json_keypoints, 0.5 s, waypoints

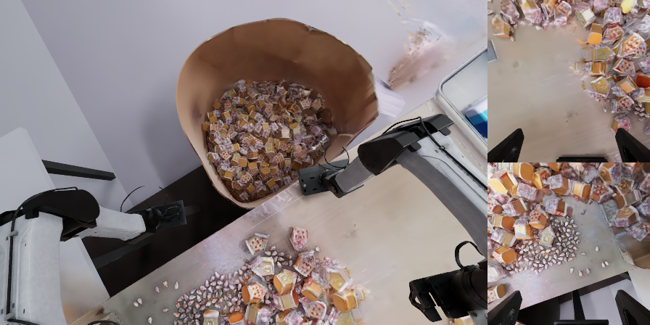R 271 -258 316, 47 0 -88, 0 -100 0, 95. L 275 359 310, 44 0 -90, 1 -100 0, 95. Camera -6 12 816, -15 3 -99, 21 98 0
{"right": {"points": [213.7, -257.6, 421.6, 270.5, -200.4, 315.8, 270.7, -315.0, 316.1]}, "left": {"points": [222.1, 359.0, 417.1, 275.8, 301.6, 309.8, 275.1, 416.2, 309.4]}}

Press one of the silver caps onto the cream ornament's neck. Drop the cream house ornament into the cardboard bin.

{"right": {"points": [220.2, -269.7, 385.8, 265.9, -243.9, 275.2, 271.1, -291.1, 276.6]}, "left": {"points": [207.8, 306.1, 390.7, 245.3, 256.9, 278.0, 260.7, 347.9, 281.2]}}
